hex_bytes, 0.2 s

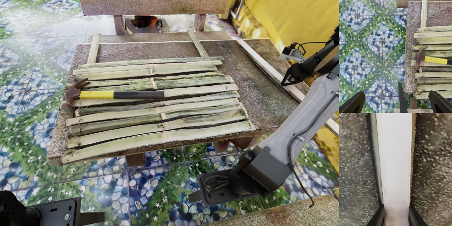R 532 428 457, -10 98 15, 91 4 40, 33. L -376 158 240, -9 88 47, 98 0 19, 92. Camera 458, 8 84 54, 100 -9 0

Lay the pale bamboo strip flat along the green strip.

8007FF7FC810804804FFF800800800800800800000
